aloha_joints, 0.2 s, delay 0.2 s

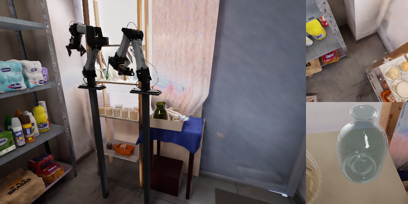R joints 66 106 53 -9 60 58, 279 43 81, 89 -13 -44, -14 -99 0, 92. L joints 67 53 64 -64 1 1, 95 447 247, 25 55 -80, 91 -41 0, 92. Camera -947 -620 260, 90 32 -31, 33 -94 0
[1.165, 0.934, 1.123, -1.117, 0.011, 0.013, 1.00, 1.160, 1.843, 0.922, -0.154, 1.050, 1.004, 1.00]

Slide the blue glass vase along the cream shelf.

[1.165, 0.934, 1.123, -1.116, 0.010, 0.012, 1.00, 0.995, 1.895, 1.048, -0.167, 0.923, 0.916, 1.00]
